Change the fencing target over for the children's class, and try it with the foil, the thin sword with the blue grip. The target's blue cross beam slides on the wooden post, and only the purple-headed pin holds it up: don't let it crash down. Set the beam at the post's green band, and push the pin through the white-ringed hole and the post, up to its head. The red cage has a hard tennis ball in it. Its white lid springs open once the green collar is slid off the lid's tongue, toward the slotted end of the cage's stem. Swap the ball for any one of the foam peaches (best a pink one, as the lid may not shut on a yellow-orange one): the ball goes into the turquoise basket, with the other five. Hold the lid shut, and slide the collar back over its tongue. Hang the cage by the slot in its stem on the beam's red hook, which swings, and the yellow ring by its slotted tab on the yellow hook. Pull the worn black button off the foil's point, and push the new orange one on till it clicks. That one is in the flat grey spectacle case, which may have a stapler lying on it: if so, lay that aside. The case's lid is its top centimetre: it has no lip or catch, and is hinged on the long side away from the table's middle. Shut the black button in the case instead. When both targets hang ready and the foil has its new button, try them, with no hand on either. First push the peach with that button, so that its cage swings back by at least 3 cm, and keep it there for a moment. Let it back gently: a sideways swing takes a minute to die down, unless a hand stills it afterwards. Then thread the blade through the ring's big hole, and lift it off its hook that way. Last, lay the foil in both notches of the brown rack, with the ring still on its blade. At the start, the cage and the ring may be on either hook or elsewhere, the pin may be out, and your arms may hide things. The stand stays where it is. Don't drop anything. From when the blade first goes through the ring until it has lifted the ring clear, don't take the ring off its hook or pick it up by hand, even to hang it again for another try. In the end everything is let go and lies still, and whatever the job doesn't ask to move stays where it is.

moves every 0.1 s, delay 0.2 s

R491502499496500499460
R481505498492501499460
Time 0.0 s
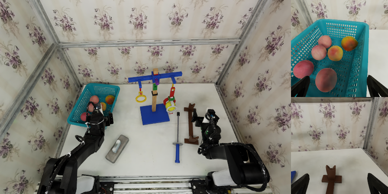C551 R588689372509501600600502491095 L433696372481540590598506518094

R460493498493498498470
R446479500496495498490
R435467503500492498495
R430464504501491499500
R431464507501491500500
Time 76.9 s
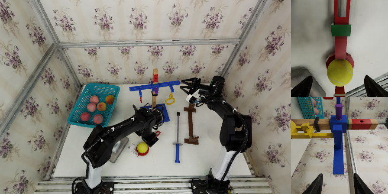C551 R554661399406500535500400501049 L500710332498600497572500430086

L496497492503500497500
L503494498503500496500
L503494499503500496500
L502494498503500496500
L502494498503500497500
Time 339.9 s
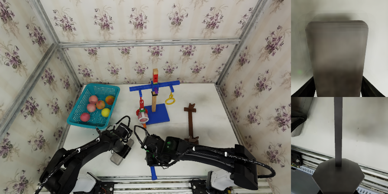C551 R508705301470595500595530511020 L466727324508599512585499447066

L500499501500500500495
L500499500500500500495
L501499501500500500505
L501499501
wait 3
L495495501
L489491501499500500500
L481491508500499499500
L475492514502497498500
L481497511503497498500
L490501506502499498500
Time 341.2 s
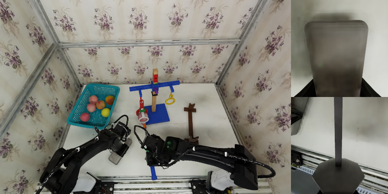C551 R508705301470595500595530511020 L462726325506599511586500450062

L498501501
hold
L500501498
L500501498
L500501498
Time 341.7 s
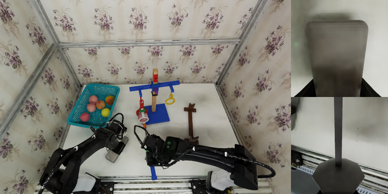C551 R508705301470595500595530511020 L458726327506599511588500452062

hold
hold
hold
hold
hold
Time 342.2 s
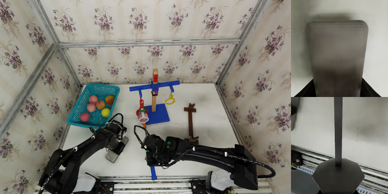C551 R508705301470595500595530511020 L458727327507599512588500452062

hold
L497501495498500501519
L496501491496500502519
L494488488495500503512
L494475486494500503500
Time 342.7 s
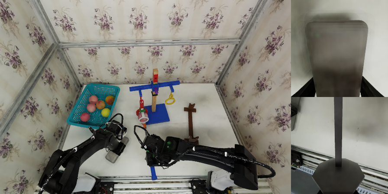C551 R508705301470595500595530511020 L458727327508599512587499451074

L499463498499500501500
L504457512505500499500
L504471511504500499500
L501485504
L499496499
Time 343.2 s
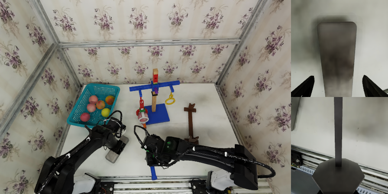C551 R508705301470595500595530511020 L458716327508599513587499451080

L499497500
L500497502
L500497503
L500497503
L500498503
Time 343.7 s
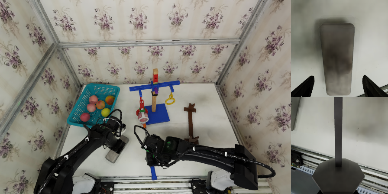C551 R508705301470595500595530511020 L458715327508599512587499451080

L500499502
hold
hold
hold
hold
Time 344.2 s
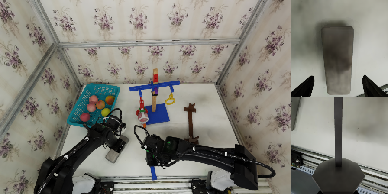C551 R508705301470595500595530511020 L459714327508599513587499451080

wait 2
R502500503500499498490
R504500505500498495490
R501498508501498496490
R498497511501498497490
R499497508
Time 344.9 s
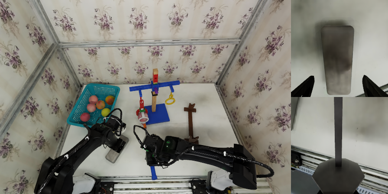C551 R508705301471596499595529511020 L459714327508599513587499451080

R501499505
R502500502
R503500501
R502500501
R502500501
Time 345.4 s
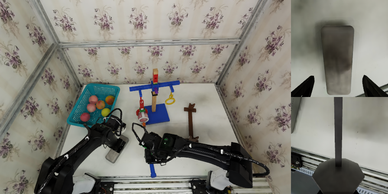C551 R507704303473596499595527511020 L459714327508599513587499451080

hold
hold
hold
hold
hold
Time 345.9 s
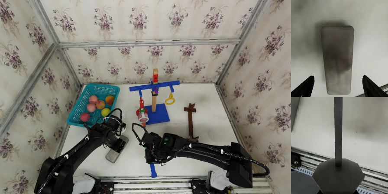C551 R508704303473596499596527513020 L459714327508599513587499451080

R500499502501501500490
R500498502502501499490
R500499502
hold
hold
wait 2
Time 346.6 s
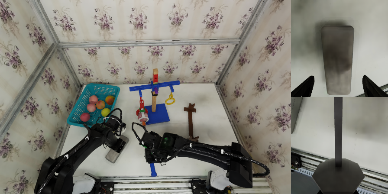C551 R508704304473596501596526513020 L459714327508599513587499451080

hold
hold
hold
hold
hold
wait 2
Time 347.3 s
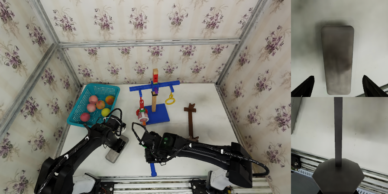C551 R508704304474597501596526512020 L459714327508599513587499451080

hold
R500500502500499500490 L505492508507500496465
R499499505500498500490 L509484517515501491465
R498499507 L512474522522501487480
R497499509 L513467525527501485500
R496498511 L514465524528501484500
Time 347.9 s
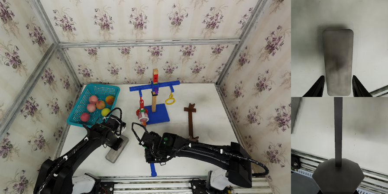C551 R508704304475597501596525512020 L459712329511598518587500451046

R496498510 L514466523527502484500
R496498510500497502490 L514466524528502484500
R496498509500497502490 L514464524528502484500
R495498509499497502490 L514460525530502484500
R494498509499498502490 L514457525531502483500
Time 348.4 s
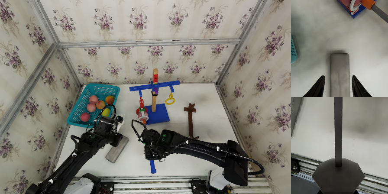C551 R508705308476597502596524512020 L463700337527583548587500452045

R494498509499498502490 L514455525531502483500
R495498509499498502490 L513453524532502483500
R495498509499497502490 L513453522531501483500
R495498509500497502490 L511454520531501483500
R496497509500497502490 L509463515525501485500
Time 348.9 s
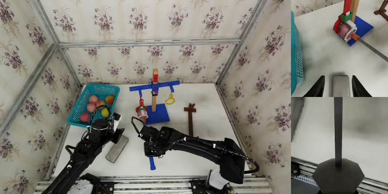C551 R507706312476597502596524512020 L466688344540558571587501451045

R496497509500498502490 L507472511520501488500
R495497510499498502490 L504482506512501492500
R495497510499498502490 L502490502507501495500
R495497510499498502490 L502492500505501497500
R495497509500498502490 L502494500504501497500
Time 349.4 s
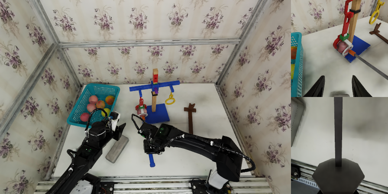C551 R506706316476597501596524512020 L469682349545539580587500451045

R496497506500498502490 L502494500504501497500
R496497504500498503490 L502494500504501497500
R497497503500498503490 L502494500504501497500
R496497502500499503490 L502494500504501497500
R496497502 L501494500504500498500
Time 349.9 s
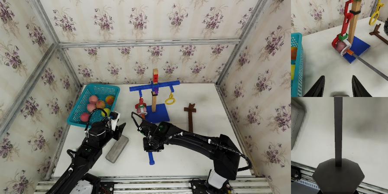C551 R506706318476597501596523513020 L469682349545539580587500451045

R496497502 L501494500503500498500
R496497502 L500495500
R497497502 L500497500
R497497501
R498498501
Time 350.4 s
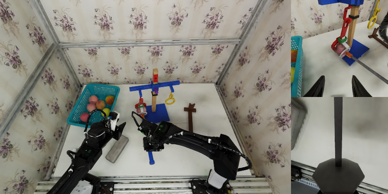C551 R506706319475597501596524513020 L469680349547534582587500451045

R498498501
R499498501
hold
hold
hold
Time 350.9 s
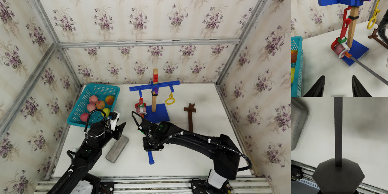C551 R505706319474597501596525513020 L469680349547534582587500451045

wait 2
R499501501501501500490
R499503503503503500490
R499503499503503500490
R501503495503503500490
R505504491502503499490
R508504486
R513504483499502496490
R517504481499502494490
